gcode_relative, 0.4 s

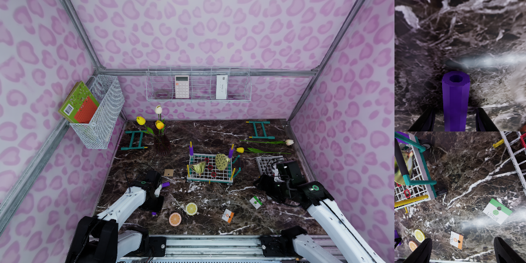R 198 -213 153, 38 32 -87, -37 -81 -46, 67. L 157 273 15, 0 0 -100, -14 -99 0, 44. Camera -81 59 886, 63 1 -77, 0 -100 -1

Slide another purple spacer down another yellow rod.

T1 G91 G1 X3.6 Y-1.5 Z-30.0 A-4.2 B9.8 C-10.6 S67.8
T2 G91 G1 X0.0 Y0.0 Z0.0 A0.0 B0.0 C0.0 S44.6
